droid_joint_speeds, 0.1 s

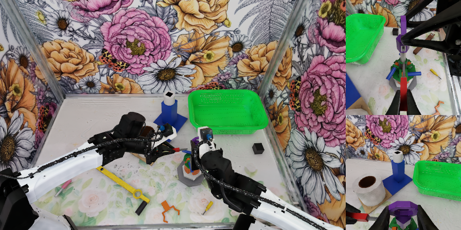R joints 53 46 40 -14 39 13, 250 -146 267, 94 20 -26, 21 -98 0, 38. L joints -44 85 68 -19 30 20, 243 -54 229, 14 -85 -51, -99 -16 0, 8. Camera -145 -50 876, 65 -1 -76, -2 -100 0

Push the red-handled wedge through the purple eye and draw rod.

[0.00, -0.04, -0.15, 0.21, 0.00, -0.03, 1.00, 0.00, 0.00, 0.00, 0.00, 0.00, 0.00, 1.00]
